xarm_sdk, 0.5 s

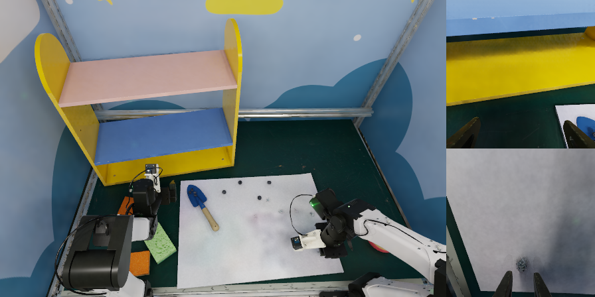R 151 -238 37, -1 0 -100, 100 5 -1, 21. L 388 295 68, 89 -4 -46, -3 -100 3, 92. Camera -123 97 875, 64 -3 -77, -3 -100 2
right.set_servo_cartesian([150.6, -237.8, 36.5, -179.4, 0.0, 92.9])
right.set_gripper_position(190)
left.set_servo_cartesian([387.6, 295.1, 67.7, 176.8, -62.8, 1.2])
left.set_gripper_position(850)

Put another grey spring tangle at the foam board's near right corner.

right.set_servo_cartesian([259.0, -242.1, 65.5, -179.3, 0.0, 93.3])
right.set_gripper_position(296)
left.set_servo_cartesian([387.6, 295.1, 67.9, 176.8, -62.8, 1.2])
